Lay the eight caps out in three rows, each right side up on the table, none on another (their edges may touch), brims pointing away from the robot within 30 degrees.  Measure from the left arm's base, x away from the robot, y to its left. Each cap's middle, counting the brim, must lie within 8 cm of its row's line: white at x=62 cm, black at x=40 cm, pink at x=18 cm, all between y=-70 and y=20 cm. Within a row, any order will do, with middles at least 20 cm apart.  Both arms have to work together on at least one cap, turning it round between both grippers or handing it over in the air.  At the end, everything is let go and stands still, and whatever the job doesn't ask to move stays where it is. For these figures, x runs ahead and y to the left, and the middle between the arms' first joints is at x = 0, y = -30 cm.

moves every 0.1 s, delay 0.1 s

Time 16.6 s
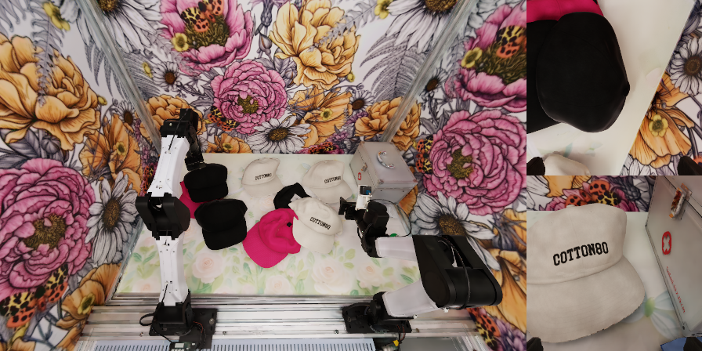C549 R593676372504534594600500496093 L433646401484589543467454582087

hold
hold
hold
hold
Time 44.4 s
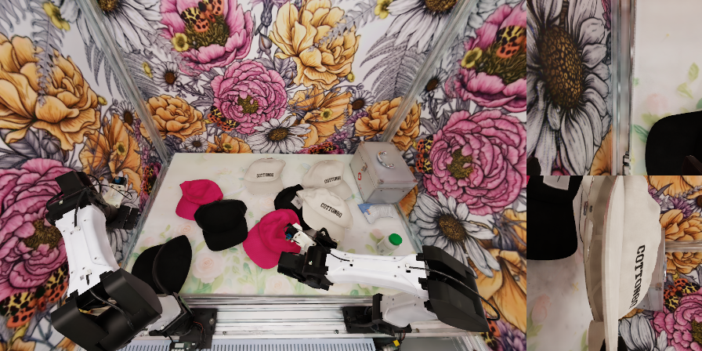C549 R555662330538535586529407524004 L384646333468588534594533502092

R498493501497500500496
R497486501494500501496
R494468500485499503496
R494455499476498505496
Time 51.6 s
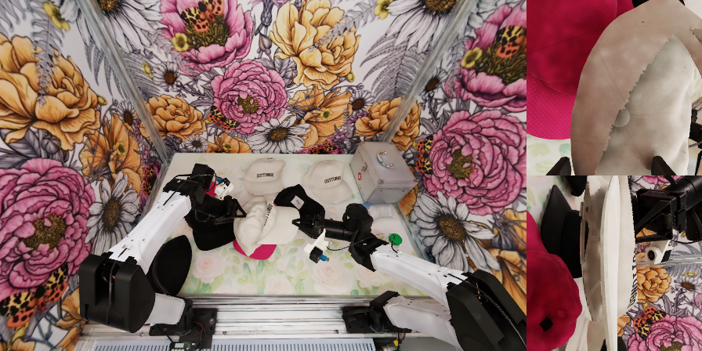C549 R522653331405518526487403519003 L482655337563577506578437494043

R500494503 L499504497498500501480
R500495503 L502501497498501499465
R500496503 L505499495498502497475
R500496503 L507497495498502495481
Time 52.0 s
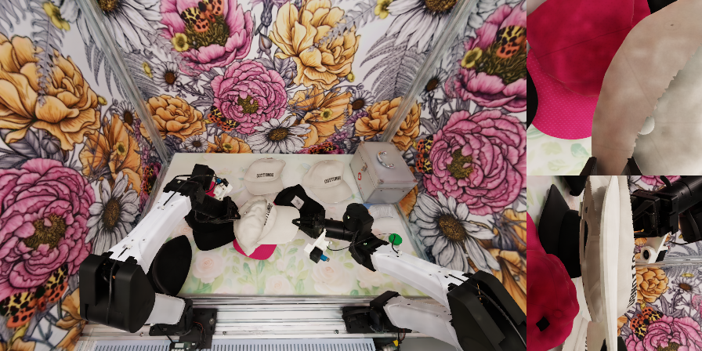C549 R522652331405517526487403518003 L480657337559580507581441494019

R500497503 L507497496498502495482
R500497502 L507497496498501495482
R500497502 L507497496498501495490
R500497502 L507497496498501495490
R500497502 L507497496498501495490
R500497502 L507497496497501495490
R500497502 L507497495497501495490
R500497502 L507497496497501496490
R500497502 L507497496497501495490
R500497502 L507497496497501495490
R500497502 L507497495497501495490
R500497502 L507497495497501495490
R500497502500500500539 L506497495497501495490
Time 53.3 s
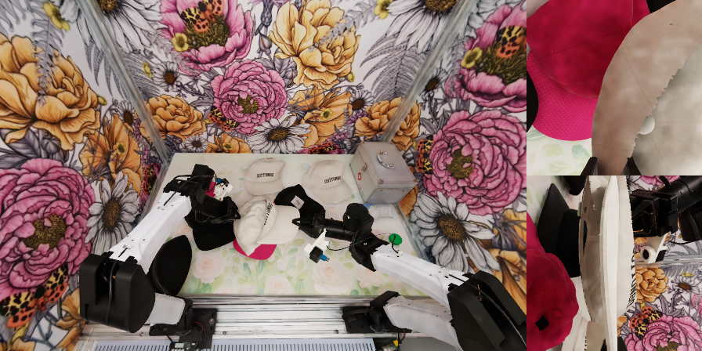C549 R522652332405517526487402518003 L480657337559580508581441493018

R500497502500500500539 L507497495497501495490
R506509498496500498527 L505496498498500496484
R512539495486501493500 L499496504502500500486
R524543493483501491508 L497498506503500502487
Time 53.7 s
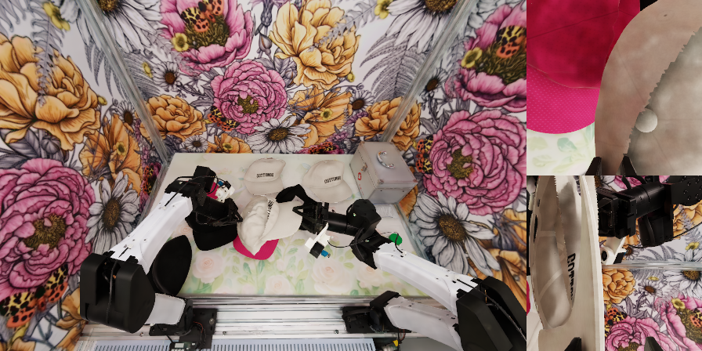C549 R521639333404505527495400502043 L483656334564577502577436496014

R533543489482502491507 L496499506503499502487
R549543489476509490511 L496499507503499502490
R557547489469516489508 L495498507503499502490
R568549493456530490512 L491494510502495503490
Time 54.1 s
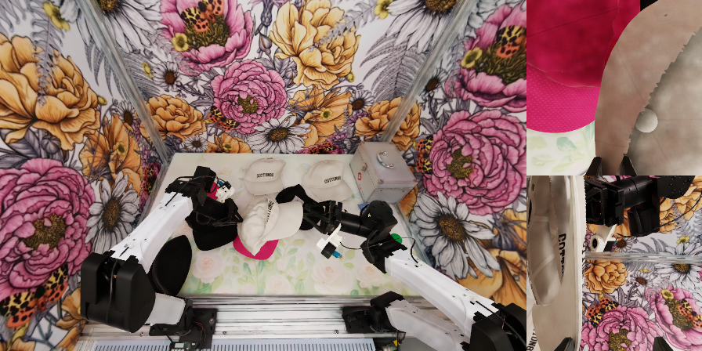C549 R534632332407504536496400499057 L482657334563578502578437496014

R574556497444540491508 L487488513500491504490
R581559502434551494511 L475477522495481506490
R592558508427561496507 L463469528491471509490
R604559507422569497511 L450461535486460511490
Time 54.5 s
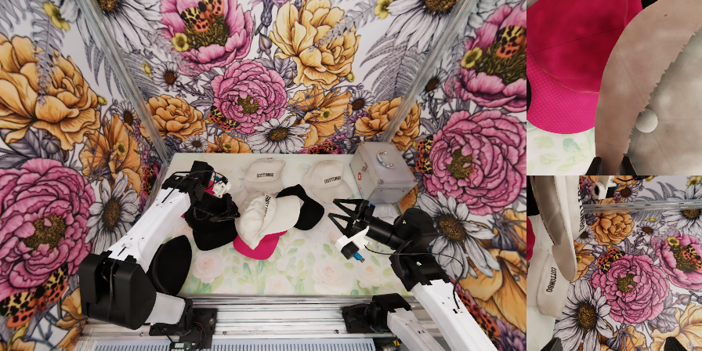C549 R551627333421511560497401515069 L479652339559580508580440502014

R614561502420574499508 L442458536483454512490
R620561496420577499511 L441464538482449512490
R623564489420577500507 L442472539481446513490
R612567481424570500509 L448486542483443512490
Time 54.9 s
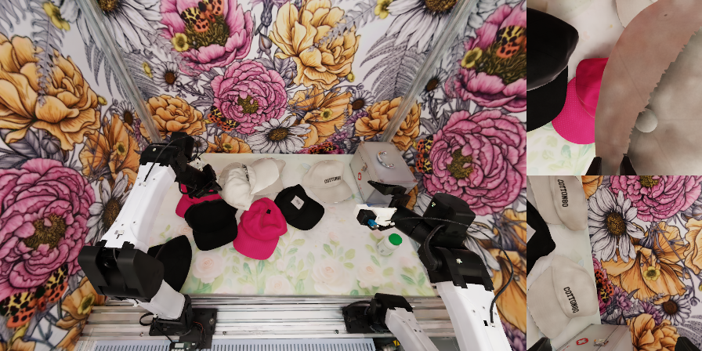C549 R584622342472542586525417549085 L462635357541588525575452546014

R597569472431560500506 L451494548487440512490
R565570462442543501505 L457506551492439511490
R543563456452530502500 L461512554497438511490
R522553456463518503500 L471527551499443511490
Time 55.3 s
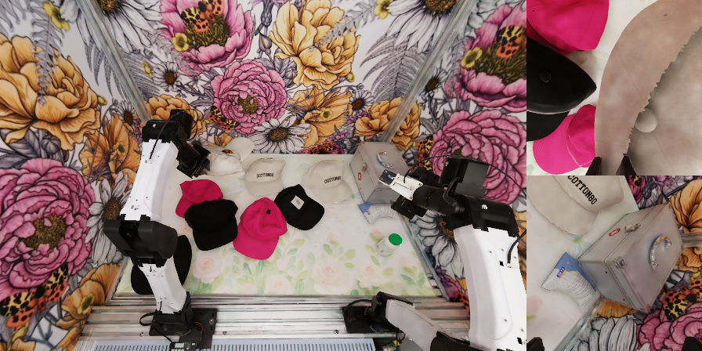C549 R609628344509571570552437558092 L452634374519593531549463579014

R510547460469511504500 L482539549501448510490
R502547464473506505500 L494554546502455510490
R499545467475504506500 L501562547504460511490
R498544469476503506500 L503564547506464511490
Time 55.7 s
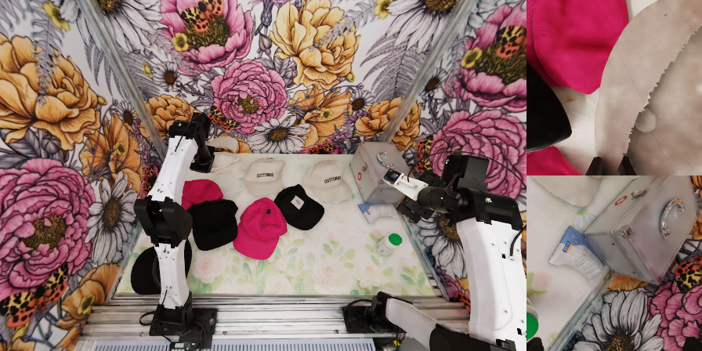C549 R613629341517576562557441557092 L450652389492596529509472596014

R498544470476502506500 L504565545507467511490
R497541471477502506500 L500557538507473510490
R496536473480501505500 L497549530507478510490
R494527476484500504500 L493534519505484508490
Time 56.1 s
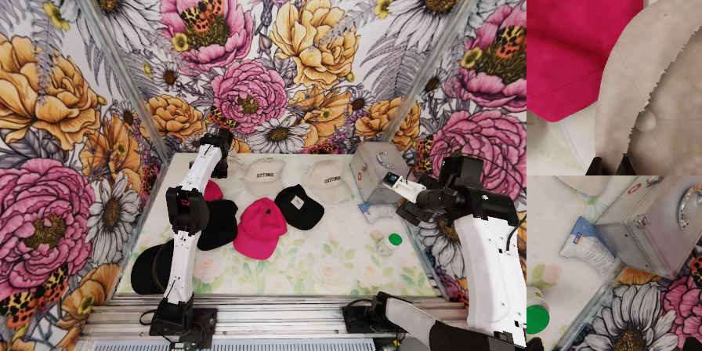C549 R614636338516583553560449561092 L454675400478595524489473596014

R494517480488500503500 L492524512504489507490
R495511484491500502500 L492511508504493506490
R496507488494500502500 L493505506503495505490
R497504493496499501500 L493504503502496505490
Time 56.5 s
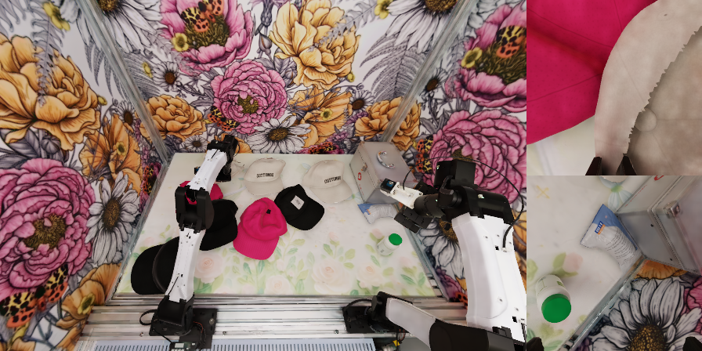C549 R613639333515588546561455565092 L453681403474594524484471594014

R498502496 L494504502501496505490
L494503501501496505526
L494502501501497504526
L494502500501497504521
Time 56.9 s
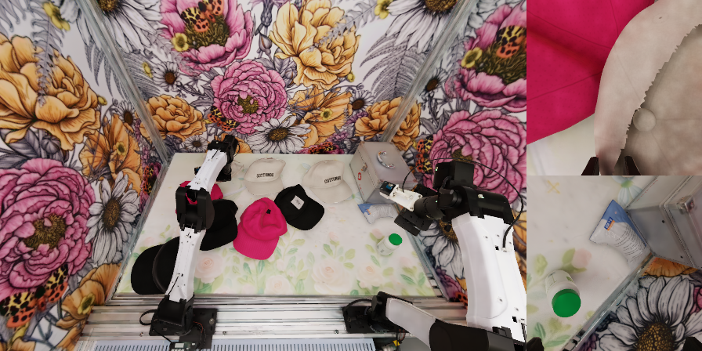C549 R613640332514589544562458566092 L453682403474593525483470594038

R500499502 L495502500501497504500
R500499502 L496503499500498504500
R500499502 L497503498499499503500
R500499502 L499504497
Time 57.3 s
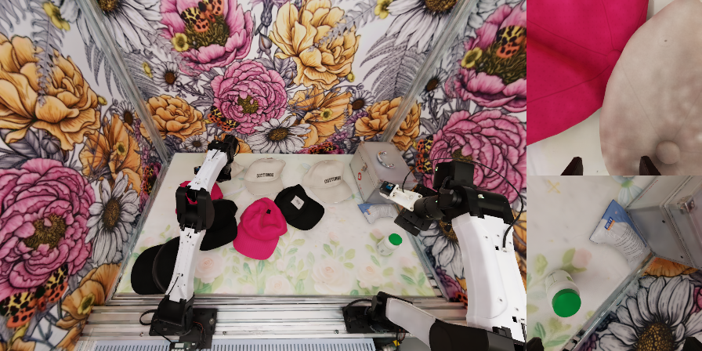C549 R613640332514589544561458567092 L452681404471592526482468593038

R500499502 L499505497
R500499502 L499505497
R500499502 L500503498
R500499502
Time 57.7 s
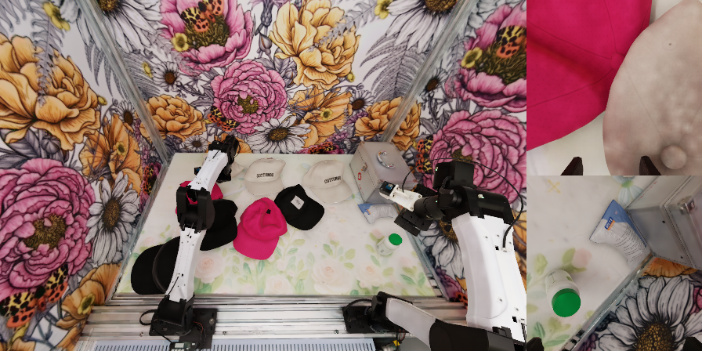C549 R613640332514589544561457567092 L452682404469592525482469593038

hold
hold
hold
hold
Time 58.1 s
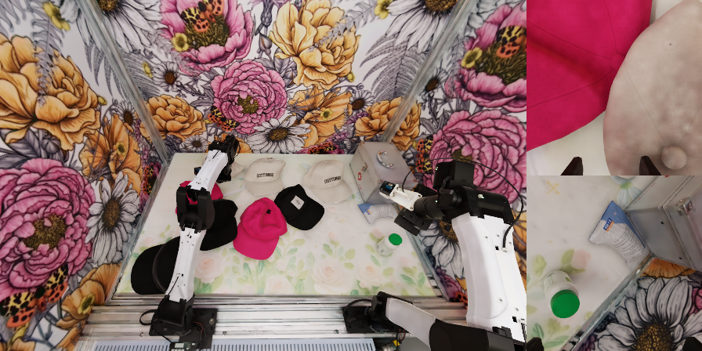C549 R613640332514589544561457567092 L452682404469592525482469593038

hold
L501498499
L502494499500500499500
L504482497502500499505
L506469496504500498505
L511455494505504498511
L515441491506509498509
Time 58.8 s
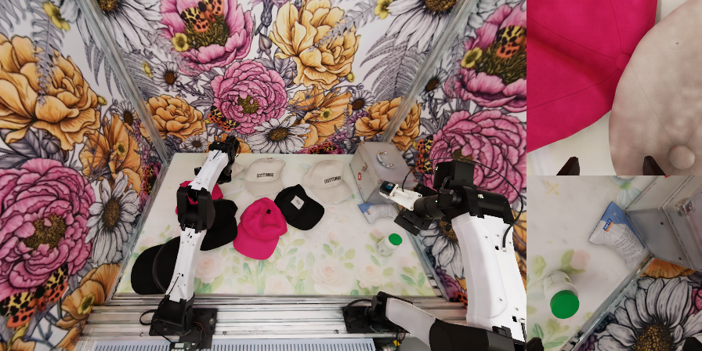C549 R613640332514589544561457567092 L453682402469592523483471594047

L522435487504521500514
L527434484501531501509
L533448478494545503510
L536466476488554506505
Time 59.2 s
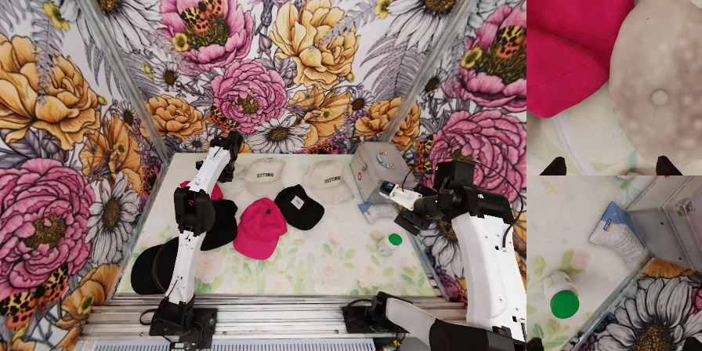C549 R613640332514589544561457567092 L460668398474592530506471595062

L538479473484560508508
L539482473484563508505
L539480473486565507508
L538475472488567506505
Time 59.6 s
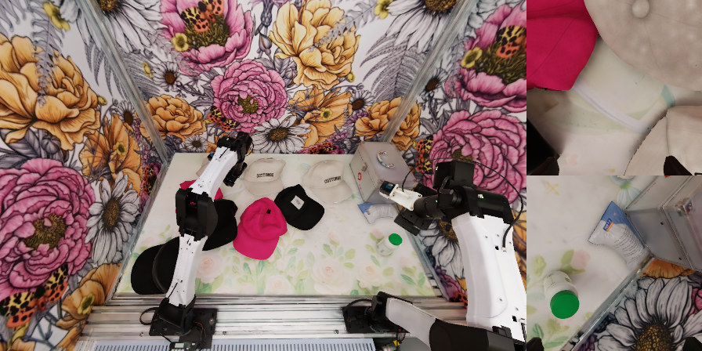C549 R613640332514589544561457567092 L472669390481595523561493579071

L538471473490568505508
L538471474491568505505
L539473473492569504508
L539474472492569504505
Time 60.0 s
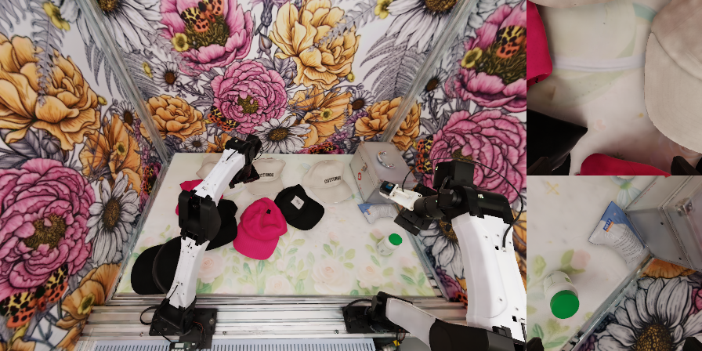C549 R613640332514589544561457567092 L483668381488598518596507526081

L539472473494569502508
L539470474495569500505
L536472477497564499506
L533474479497559498500
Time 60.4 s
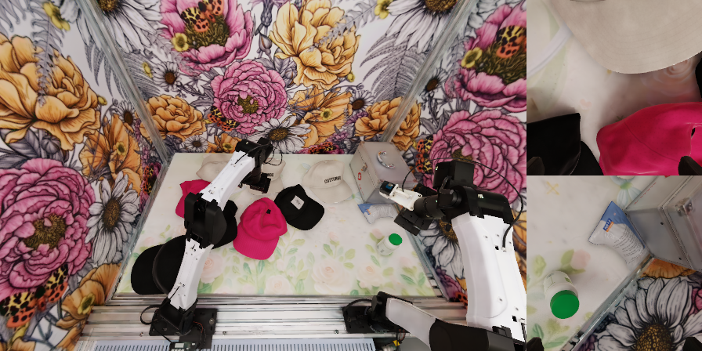C549 R613640332514589544561457567092 L494665373495599513592510462089

L525480483498546498500
L519484488499535497500
L511492492499521498500
L507494496499512497500
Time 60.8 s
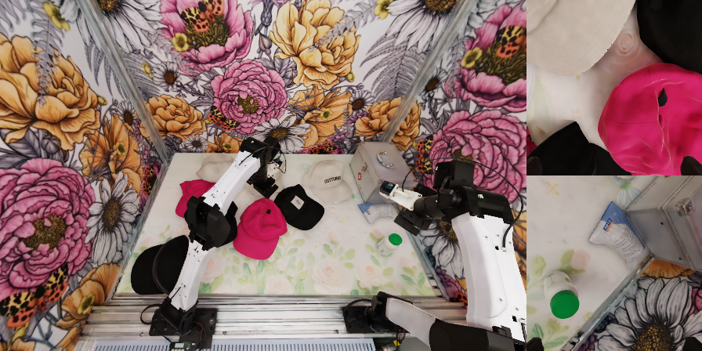C549 R613640332514589544561457567092 L499661369499599512573510432091

L506494498500507497500
L506493499500504496500
L506493500500503496500
L506493500501502496500
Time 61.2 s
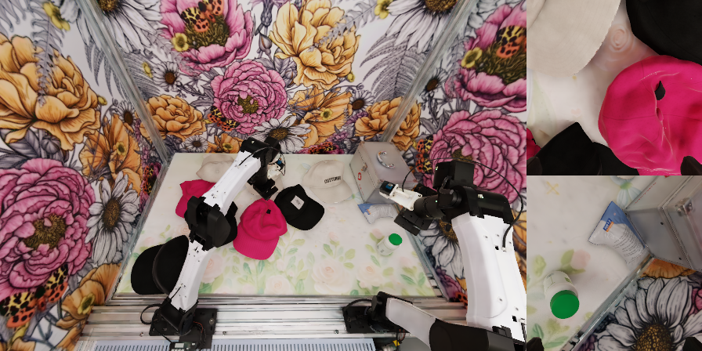C549 R613640332514589544561457567092 L499661368499599511568509427091

L505494500501502496500
L503496500
L502496500
L501496500
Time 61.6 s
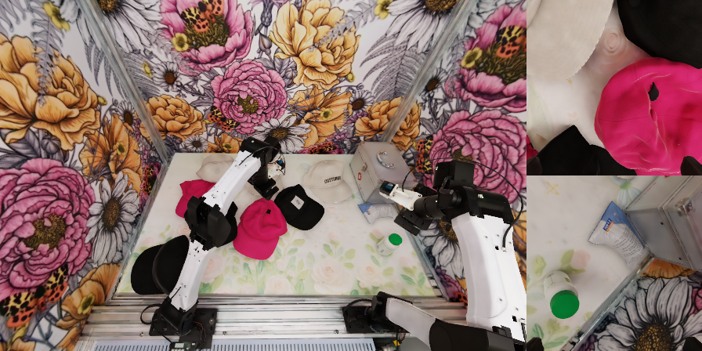C549 R613640332514589544561457567092 L500661368501599510566507425091

L500496501
L500496501
L500495501
L499495501
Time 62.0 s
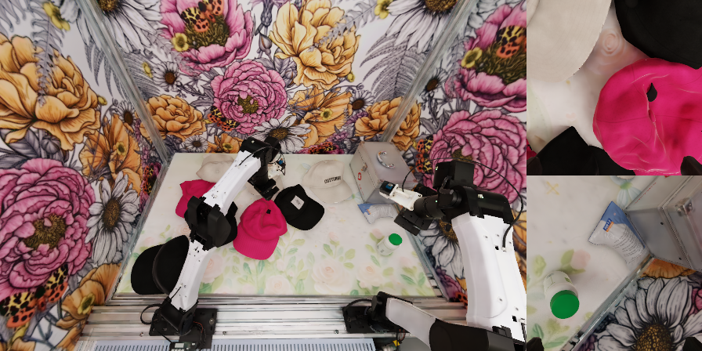C549 R613640332514589544561457567092 L500661368502599510566506425091

L499495501
L499496500
L499495500
L499496500
L499497501
hold
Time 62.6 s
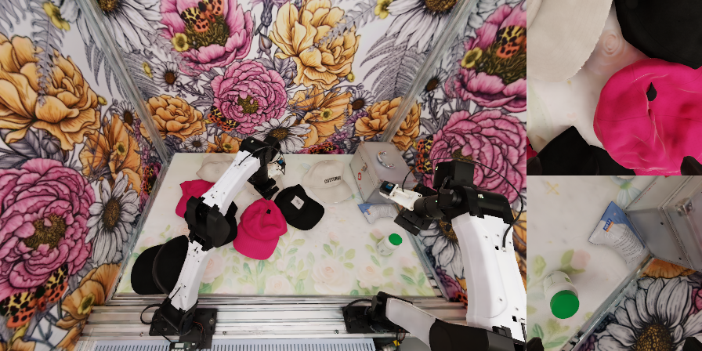C549 R613640332514589544561457567092 L500660368502599511566507425091

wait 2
L500505501499499501500
L501510501497499501500
L501524502494499502500
L502537503491499503500
L502553502488500505500
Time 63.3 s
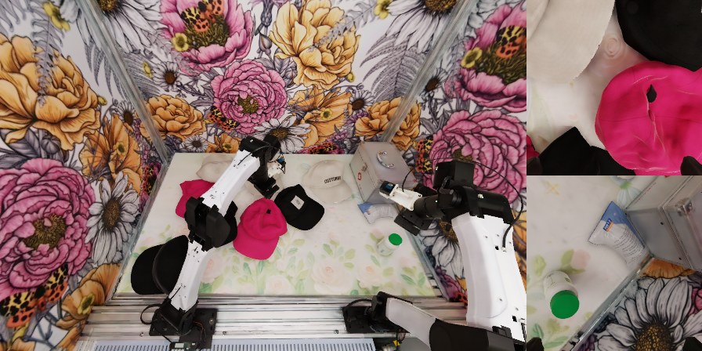C549 R613640332514589544561457567092 L501660369503599512566507425091

L502562500486500505500
L501558499489500504500
L500552499492499503500
L500545501494499502500
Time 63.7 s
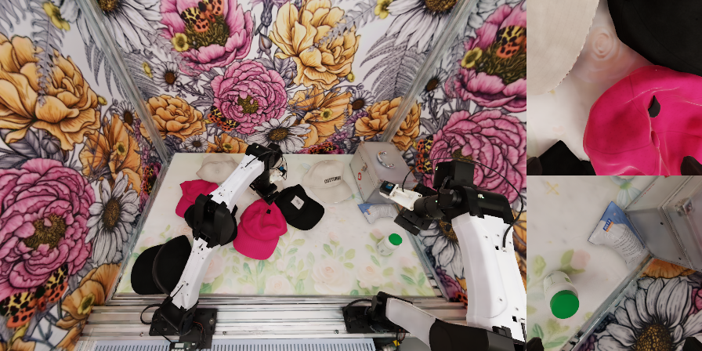C549 R613640332514589544561457567092 L501674368498600501566502425091

L501537503497499501500
L501528504
L500526502
L500518501
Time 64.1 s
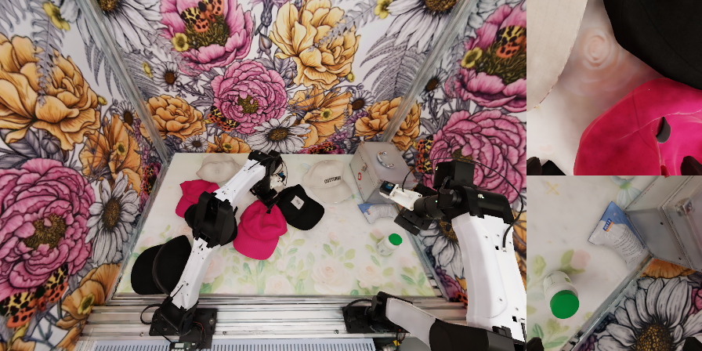C549 R613640332514589544561457567092 L501681369498600501566502425091

L499515500
L498514499497500501500
L498513498496500501500
L497514497496499501500
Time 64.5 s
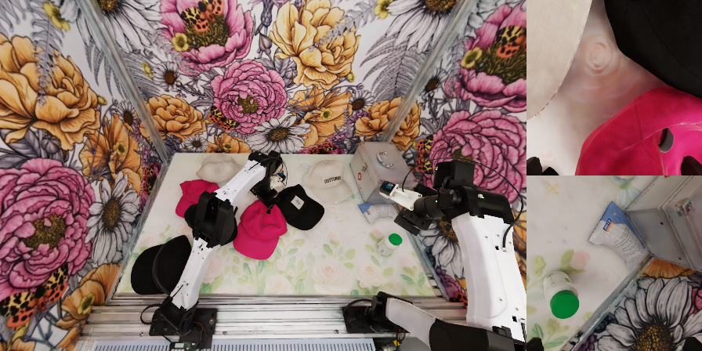C549 R613640332514589544561457567092 L502681369499600502566502425091

L497514497496499501500
L497514498496499502484
L498511498497500501484
L498510499498500501472
L499506499499500501480
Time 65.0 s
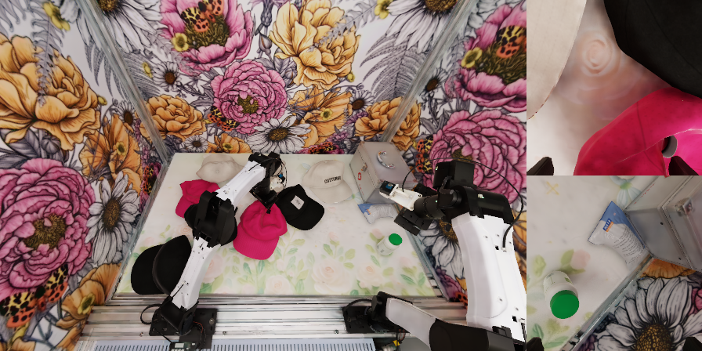C549 R613640332514589544561457567092 L502683369499600500566501425071

L500504499499500501471
L500503500500500501481
L499502500500500501460
L499503500500500501460
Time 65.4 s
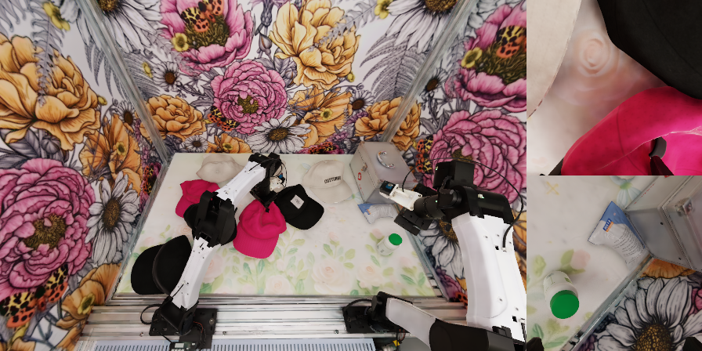C549 R613640332514589544561457567092 L502684369499600499566500425051

L499503500500500501460
L499503500
L500503500
L500502500
L500502500
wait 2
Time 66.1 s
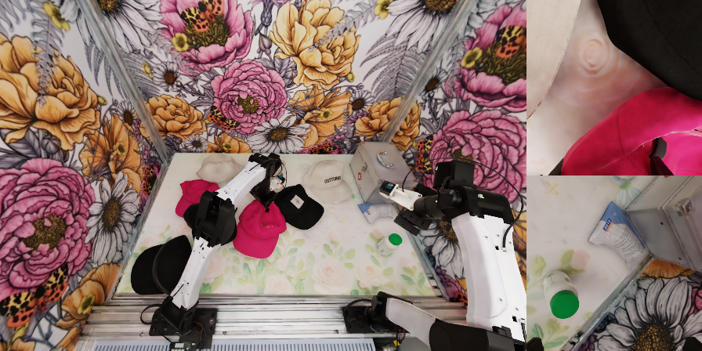C549 R613640332514589544561457567092 L502684369499600499566500425051

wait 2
L498499497
L497497495
L494489491
L491477487
L489457481501503500490
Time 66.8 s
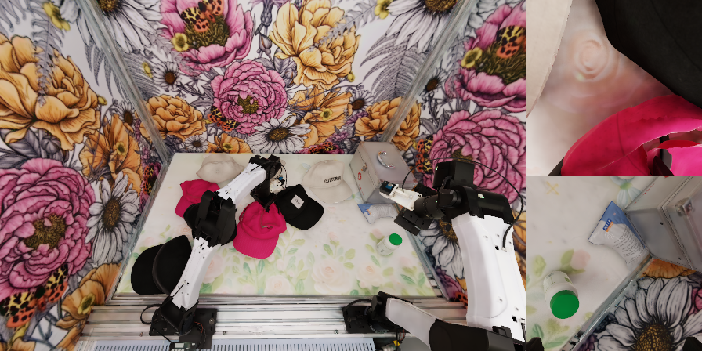C549 R613640332514589544561457567092 L501687368498600498567500425051

L489441477502506499490
L492426468503515499490
L494417458504524498490
L498413445507537498490
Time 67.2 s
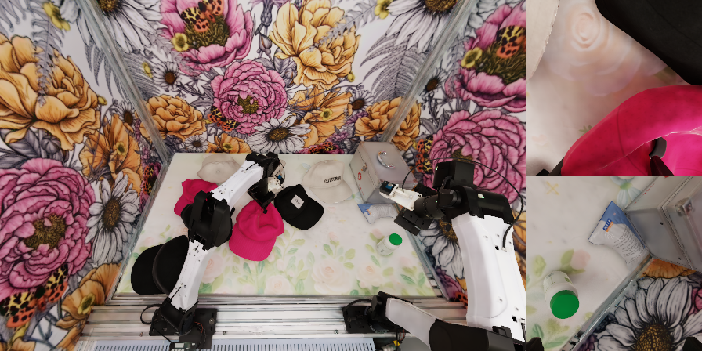C549 R613640332514589544561457567092 L498675363498600500560501420051

L503413434508548497490
L513425428508556497490
L519438430508561497490
L528459432506564499490
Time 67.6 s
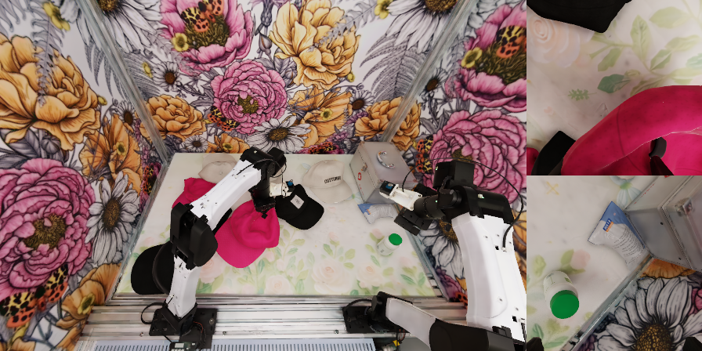C549 R613640332514589544561457567092 L502656347501600506523506403051

L535473433505567501490
L541481435505568501490
L543484435505568501490
L545489439506566500490
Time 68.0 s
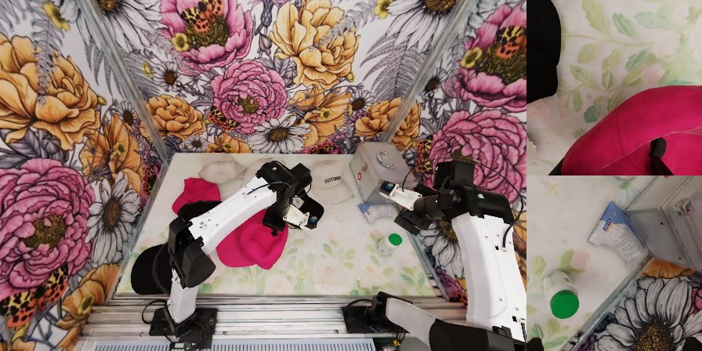C549 R613640332514589544561457567092 L515651327504600508457508410051

L547494443506563499490
L554505450506559498490
L561515456505555497490
L566522460505551495490
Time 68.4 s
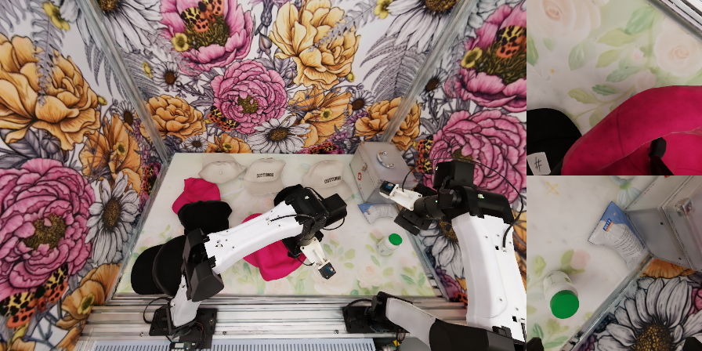C549 R613640332514589544561457567092 L534656307506600507409508459051

L568523462505549494490
L566522464505544493490
L565521466505541493490
L553522473504532494490
